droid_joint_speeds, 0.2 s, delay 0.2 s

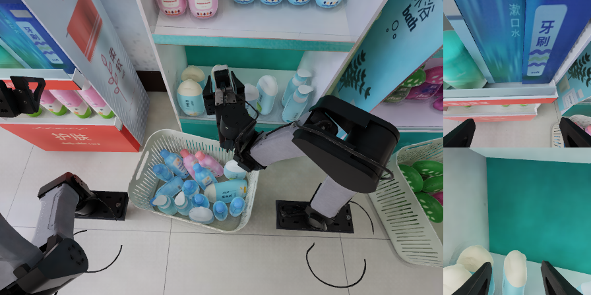R joints 57 100 34 71 46 -9, 321 -41 390, 98 18 3, 18 -98 10, 57. L joints 39 38 66 -66 32 23, 187 363 516, 85 1 -53, 1 -100 -1, 92. Camera -99 -64 905, 39 2 -92, 5 -100 0

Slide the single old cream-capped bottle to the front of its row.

[0.00, 0.02, -0.01, 0.03, 0.00, 0.00, 0.39, 0.00, 0.00, 0.00, 0.00, 0.00, 0.00, 0.00]
